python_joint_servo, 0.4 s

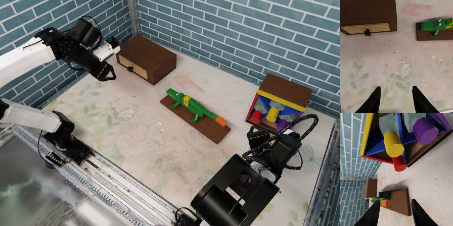R joints -13 82 29 23 -37 46, 374 -287 132, 81 43 -40, -12 -54 -83, 49. L joints -6 59 59 -58 2 3, 253 269 215, 52 -9 -85, -18 -98 0, 50. Camera -164 -296 817, 51 35 -78, 57 -82 0
right.servo_j([-0.225, 1.433, 0.513, 0.399, -0.645, 0.800])
right.gripper.move(0.049)
left.servo_j([-0.107, 1.026, 1.032, -1.020, 0.033, 0.053])
left.gripper.move(0.050)

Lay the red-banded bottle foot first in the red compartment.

finish()
